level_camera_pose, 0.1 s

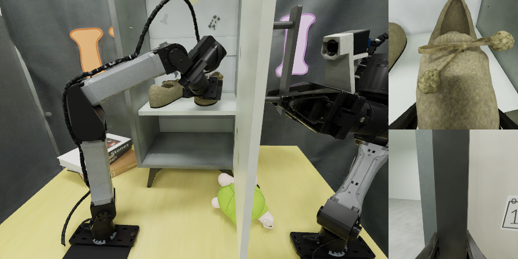R 124 83 288, -95 -27 -18, -19 0 98, 30. L 33 169 673, 22 50 84, 96 2 -27, 81. Camera 555, -1 41 91, 100 3 0
R531521322405473482481500598030 L508542418522550584596502473081

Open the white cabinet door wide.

R532519322407469481480500598000 L508541429517543589598501480040
